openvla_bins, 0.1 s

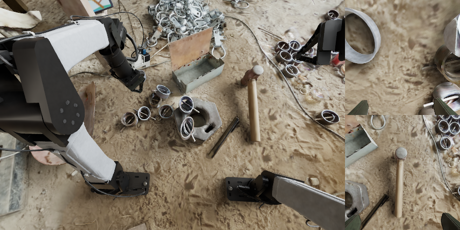R 319 -126 292, 5 -11 99, 100 0 -5, 92. L -159 -121 575, 12 37 92, 75 58 -33, 76. Camera 542, -4 -38 -92

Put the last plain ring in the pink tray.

128 128 128 128 128 128 255 128 123 132 130 127 122 213
